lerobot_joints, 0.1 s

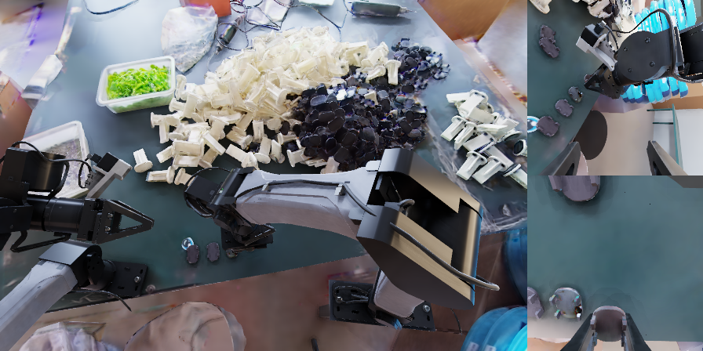R joints 69 102 65 -53 0 56, 102 -21 31, -2 1 -100, 24 -97 -1, 27. L joints -6 29 32 -67 65 -5, 82 155 184, 10 -91 -39, -34 -40 85, 62. Camera -50 -91 632, 48 8 -87, 9 -99 -4
{"right_j1.pos": 69.5, "right_j2.pos": 102.0, "right_j3.pos": 65.3, "right_j4.pos": -52.6, "right_j5.pos": -0.3, "right_j6.pos": 55.6, "right_grip.pos": 29, "left_j1.pos": -5.5, "left_j2.pos": 29.4, "left_j3.pos": 32.3, "left_j4.pos": -67.3, "left_j5.pos": 64.6, "left_j6.pos": -4.8, "left_grip.pos": 67}

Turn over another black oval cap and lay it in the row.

{"right_j1.pos": 69.9, "right_j2.pos": 103.1, "right_j3.pos": 63.7, "right_j4.pos": -49.9, "right_j5.pos": -0.4, "right_j6.pos": 56.0, "right_grip.pos": 18, "left_j1.pos": -5.5, "left_j2.pos": 29.4, "left_j3.pos": 32.3, "left_j4.pos": -67.3, "left_j5.pos": 64.6, "left_j6.pos": -4.8, "left_grip.pos": 68}
